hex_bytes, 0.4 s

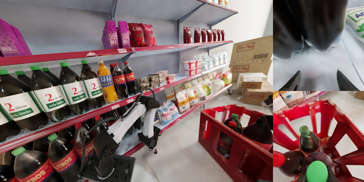R 625 405 341, 26 61 75, 94 1 -34, 28. L -55 567 535, -41 38 83, 91 15 38, 60. Camera 590, -5 30 95, 98 18 0

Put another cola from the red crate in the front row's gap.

BA68065557FB84B7F9FFF9128133E077E7B284B597
